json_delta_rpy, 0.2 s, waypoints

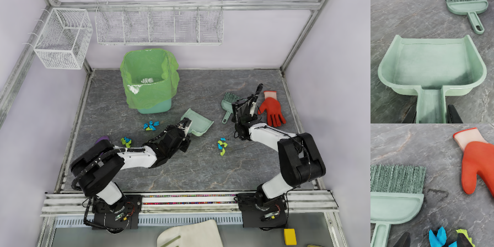R 391 -278 77, 69 -35 -63, -46 -89 0, 47. L 293 11 73, 69 -45 -57, -56 -83 -2, 26. Camera -124 31 935, 48 -2 -88, -2 -100 1

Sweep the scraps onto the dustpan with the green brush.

{"right": {"position": {"x": 2.9, "y": 26.3, "z": -10.8}, "rotation": {"roll": -0.6, "pitch": 0.7, "yaw": -1.4}, "grip": 0.51}, "left": {"position": {"x": -39.5, "y": -2.3, "z": 22.9}, "rotation": {"roll": -3.0, "pitch": -2.6, "yaw": -10.7}, "grip": 0.00}}
